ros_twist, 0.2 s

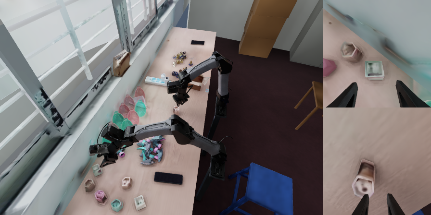R 302 -100 82, 5 -10 -99, -72 -69 3, 29. L 616 451 108, 58 52 -63, 67 -74 0, 61. Camera 195 756 949, 19 -66 -73, -96 -27 0

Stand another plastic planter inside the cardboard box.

right_twist: {linear: {x: 0.005, y: -0.003, z: -0.039}, angular: {x: -0.01, y: 0.02, z: -0.01}}
right_gripper: {position: 0.028}
left_twist: {linear: {x: 0.035, y: 0.041, z: -0.103}, angular: {x: -0.03, y: 0.07, z: 0.04}}
left_gripper: {position: 0.061}
